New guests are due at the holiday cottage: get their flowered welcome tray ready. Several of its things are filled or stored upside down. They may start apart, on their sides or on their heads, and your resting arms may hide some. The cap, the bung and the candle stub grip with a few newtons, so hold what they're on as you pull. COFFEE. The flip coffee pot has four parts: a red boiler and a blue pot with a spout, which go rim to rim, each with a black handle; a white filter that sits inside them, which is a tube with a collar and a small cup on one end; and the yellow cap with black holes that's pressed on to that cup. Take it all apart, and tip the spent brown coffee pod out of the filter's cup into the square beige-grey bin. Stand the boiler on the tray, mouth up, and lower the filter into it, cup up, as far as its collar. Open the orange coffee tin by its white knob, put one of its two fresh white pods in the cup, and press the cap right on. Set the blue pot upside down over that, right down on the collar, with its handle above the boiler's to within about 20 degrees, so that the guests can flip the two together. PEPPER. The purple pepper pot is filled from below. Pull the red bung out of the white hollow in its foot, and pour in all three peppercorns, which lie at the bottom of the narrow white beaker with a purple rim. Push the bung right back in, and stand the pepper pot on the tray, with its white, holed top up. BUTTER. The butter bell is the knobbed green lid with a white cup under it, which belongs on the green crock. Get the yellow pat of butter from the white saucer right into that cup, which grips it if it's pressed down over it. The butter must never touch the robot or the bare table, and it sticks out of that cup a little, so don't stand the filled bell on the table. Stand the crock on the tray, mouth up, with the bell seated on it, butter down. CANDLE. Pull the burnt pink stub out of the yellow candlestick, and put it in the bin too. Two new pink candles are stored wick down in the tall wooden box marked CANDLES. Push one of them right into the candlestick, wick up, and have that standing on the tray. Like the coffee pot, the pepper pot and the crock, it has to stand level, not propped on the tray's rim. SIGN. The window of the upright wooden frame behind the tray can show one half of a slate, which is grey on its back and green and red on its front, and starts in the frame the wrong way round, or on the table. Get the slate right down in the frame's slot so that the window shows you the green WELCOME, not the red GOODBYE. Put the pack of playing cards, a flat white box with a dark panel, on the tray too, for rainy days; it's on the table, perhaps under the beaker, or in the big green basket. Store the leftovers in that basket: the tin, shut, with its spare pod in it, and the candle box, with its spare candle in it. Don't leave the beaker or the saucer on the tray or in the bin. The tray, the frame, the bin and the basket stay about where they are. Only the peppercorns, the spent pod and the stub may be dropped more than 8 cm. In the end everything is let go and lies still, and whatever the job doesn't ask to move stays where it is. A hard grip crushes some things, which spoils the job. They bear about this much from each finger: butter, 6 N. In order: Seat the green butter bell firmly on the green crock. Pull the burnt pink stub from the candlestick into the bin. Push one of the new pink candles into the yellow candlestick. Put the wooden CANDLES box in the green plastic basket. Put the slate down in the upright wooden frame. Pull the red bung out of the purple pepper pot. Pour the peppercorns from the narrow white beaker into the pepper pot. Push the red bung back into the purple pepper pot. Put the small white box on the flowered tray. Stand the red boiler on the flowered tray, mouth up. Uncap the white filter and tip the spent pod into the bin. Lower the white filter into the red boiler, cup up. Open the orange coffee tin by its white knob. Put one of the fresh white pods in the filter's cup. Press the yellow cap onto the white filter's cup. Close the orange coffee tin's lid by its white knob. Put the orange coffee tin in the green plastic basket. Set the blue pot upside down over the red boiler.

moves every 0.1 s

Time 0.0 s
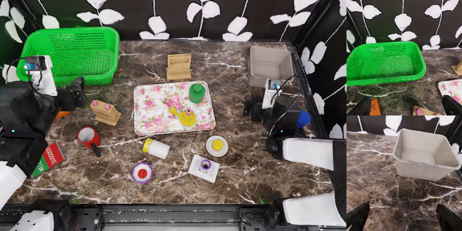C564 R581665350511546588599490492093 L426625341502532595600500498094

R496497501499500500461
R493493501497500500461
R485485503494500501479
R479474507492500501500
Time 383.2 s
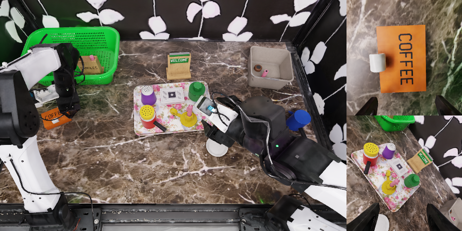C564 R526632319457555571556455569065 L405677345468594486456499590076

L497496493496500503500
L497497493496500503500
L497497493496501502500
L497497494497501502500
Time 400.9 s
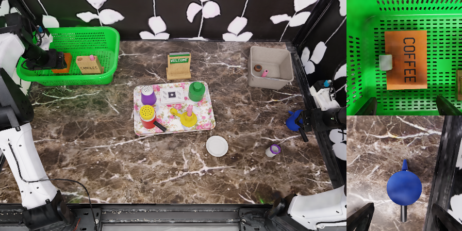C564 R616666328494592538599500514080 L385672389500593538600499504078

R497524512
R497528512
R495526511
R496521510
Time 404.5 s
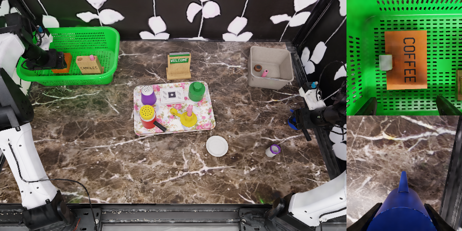C564 R615676333493593536599502514057 L385672389500593538600499504079

R502482503503500498490
R502485503
R503485505503500498490
R503485505503500498490
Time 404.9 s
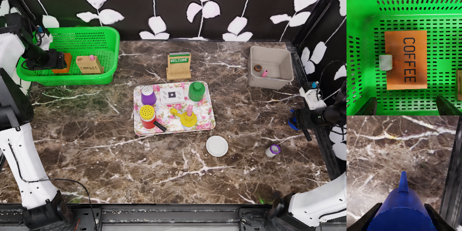C564 R614675333493593536599502514057 L385672389500593538600499504079

R504486505504500498490
R503489504503500498490
R501494502
hold
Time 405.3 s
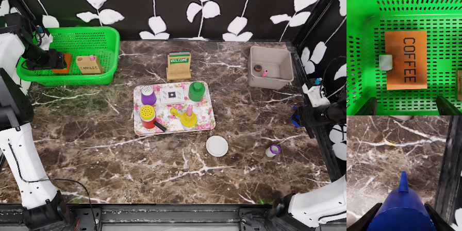C564 R615672334495592538599500514057 L385672389500593538600499504079

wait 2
R494496500500499500490
R487490500500498500490
R477482500500496500490
R469477500500495500490
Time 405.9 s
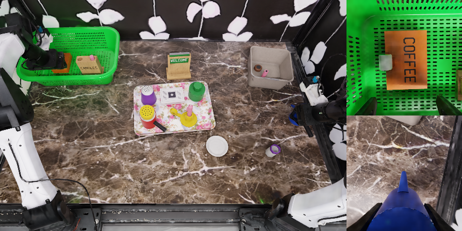C564 R611668334494592539598499518057 L385672389500593537600499504079

R465476499500496501490
R464478498499497501490
R464480496498497502490
R464482496497497502490
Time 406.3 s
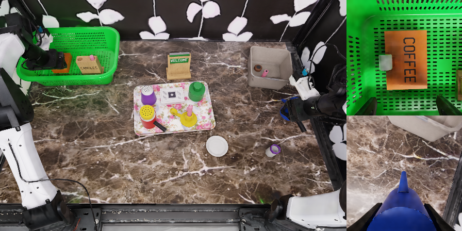C564 R599660335491591540597499525057 L385672389500593537600499504079

R464483496497497501490
R463483496498497501490
R462484496498497501490
R463485497498498501490
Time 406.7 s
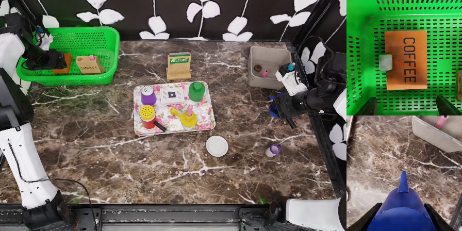C564 R586653335488591538595499532057 L385672389500593537600499504079

R463486498498498501490
R463487498498498500490
R463488498498498500490
R463489498498498500490
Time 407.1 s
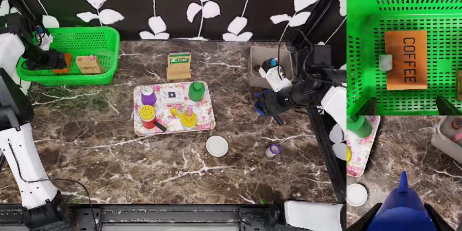C564 R572649335485592537592500539057 L385672389500593537600499504079

R463490499499498500490
R463491499499498500490
R463492499499498500490
R463492500499498500490
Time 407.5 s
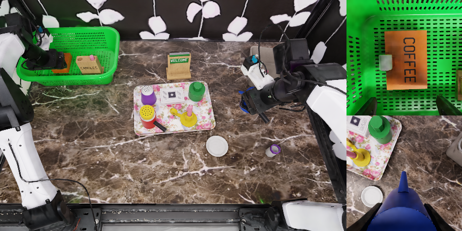C564 R559645334482592536589500546057 L385672389500593537600499504079

R462495501499498500490
R462498502498498500490
R462501502497498499490
R462502502497498499490
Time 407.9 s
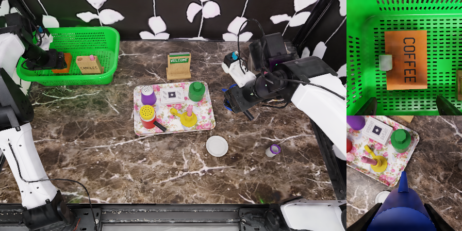C564 R545641334479591535585500552057 L385672389500593537600499504079

R462502503498498499490
R462502503498497499490
R461503504498497499490
R461503504498497499490
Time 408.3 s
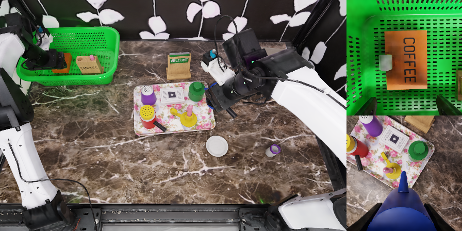C564 R531640334475591533581501558057 L385672389500593537600499504079

R460504503498497499490
R460505503498497498490
R460506503499497498490
R460507503499497498490
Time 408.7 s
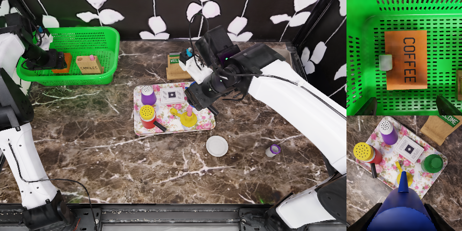C564 R517638334473591531577501564057 L385672389500593537600499504079

R461508503499497498490
R460509504498497498490
R459511504498497498490
R459513503498497498490
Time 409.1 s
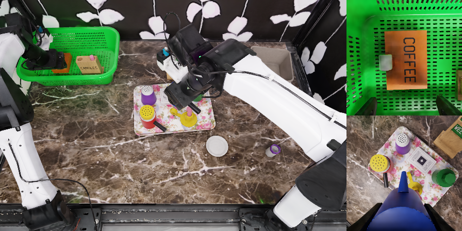C564 R503638335471591529572501569057 L385672389500593537600499504079

R460515502499496498490
R460516502499496498490
R460518503499496498490
R459520503499496498490
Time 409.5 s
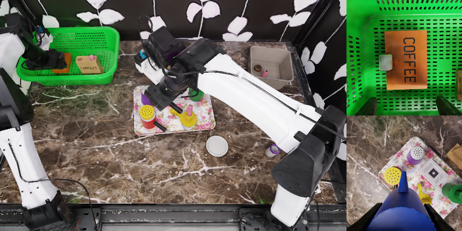C564 R490640335469591527567501574057 L385672389500593537600499504079

R465527503499497497490
R472530502499498497490
R479530502
R485528505500500499490
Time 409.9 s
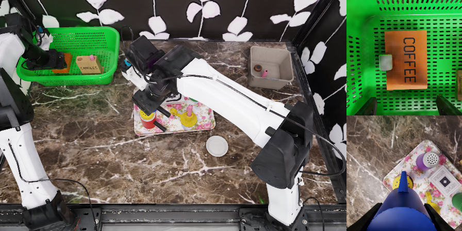C564 R482646334470592523563501577057 L385672389500593537600499504079

R488524507
R491523507
R494526505
R495526503
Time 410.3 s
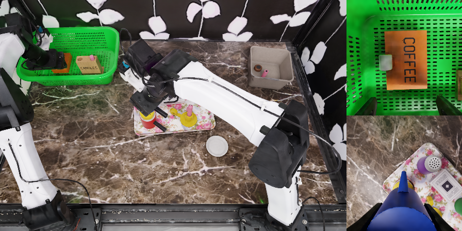C564 R480648335468592525563501577057 L385672389500593537600499504079

R495525503
R496526503
R496527502
R497527502
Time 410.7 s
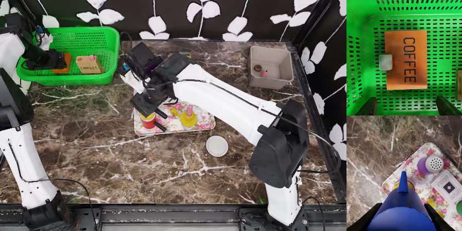C564 R480651335468591525563501577057 L385672389500593537600499504079

R497523502
R497521502
R497519502
R498519501
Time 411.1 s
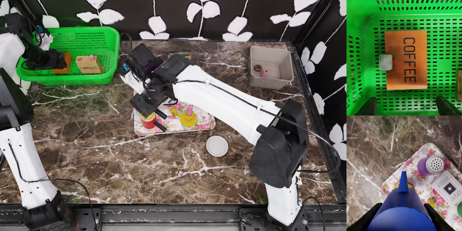C564 R480651336468591525563501577057 L385672389500593537600499504079

R498520501499501497490
R498520501499501497490
R499518500
R500511500
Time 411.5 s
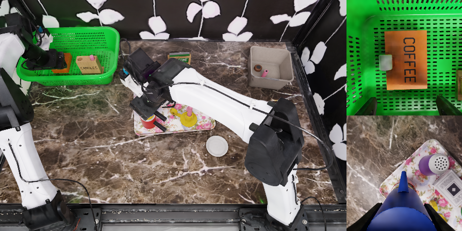C564 R479656335470592524564501577057 L385672389500593537600499504079

R500503501
R499498502
R499498501
hold
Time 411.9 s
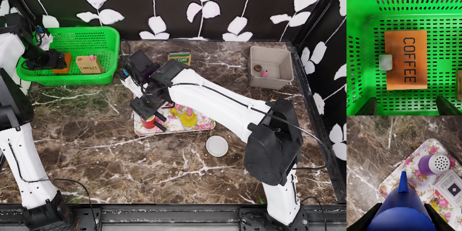C564 R479657336470592525564500577057 L385672389500593537600499504079

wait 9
R499499500
R498500501
R498500501
R498502501
R499504500
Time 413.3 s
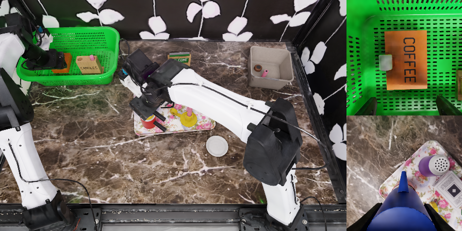C564 R479656336470592525564500577057 L385672389500593537600499504079

R499505500
R499504500
R500503501
R500503501
R500503501
R500503501
R500502501
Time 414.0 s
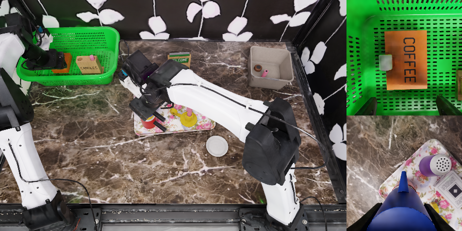C564 R478657336470592525564500577057 L385672389500593537600499504079

hold
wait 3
R501502500
R501503500
R501504499
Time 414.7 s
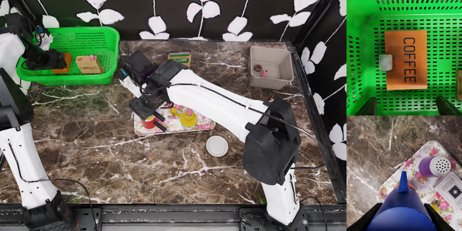C564 R478657336470592525564500577057 L385672389500593537600499504079

R501505499498500499490
R501506499
R501506499
R501503499
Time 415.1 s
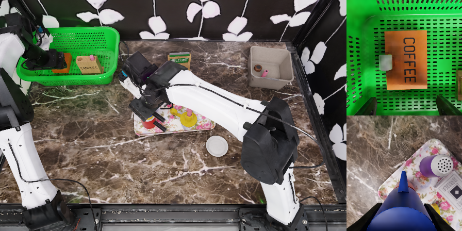C564 R478659336470592525564500577057 L385672389500593537600499504079

R501504499
R501506499498500499490
R502508499
R502511500
R502514500500500500490
R502514499
R502517498
R502520498498500500490
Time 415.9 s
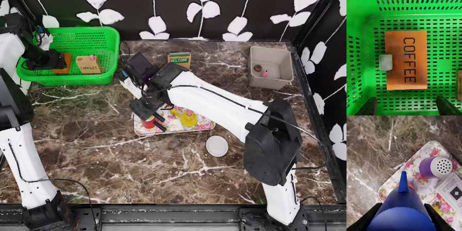C564 R478658336468591526564500577057 L385672389500593537600499504079

R502523498
R503524497497500499490
R503524497497500498490
R504524496496500497490
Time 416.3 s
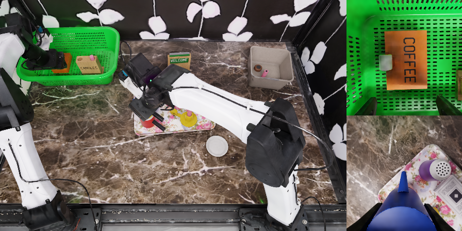C564 R477658337466590528564500577057 L385672389500593537600499504079

R505524496496500496490
R506524495495500496490
R506524495495500496490
R506524495495500496490
R505524495495499496490
R505524495495499496490
R505524495495499496490
R505524494495499496490
R505524494495499496490
R505524494495499496490
R505524494495499496490
R500500500500500500490
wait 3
R501498501
R501495500
R500491500
R500486500
R501488500
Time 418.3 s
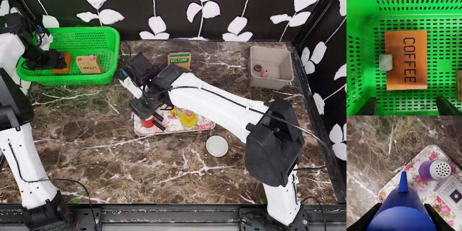C564 R477658337467590528564500577057 L385672389500593537600499504079

R501489500
R500490500
R500491500
R500492500
R500493500
R500493500
R500493500
R501493500
R501493500
R500493500
R500493500
R500493500
R500494500
R500493500
R500494500
R500494500
